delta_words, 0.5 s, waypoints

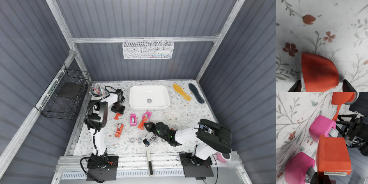R 45 809 345, -67 45 60, -52 -85 5, 9. L -174 868 479, 0 100 0, 93 0 -36, 57. Camera 886, -1 77 63, 100 1 0

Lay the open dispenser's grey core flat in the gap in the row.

R tipaway 0 close 9 L right 5 up 25 near 3 tipright 1 open 1
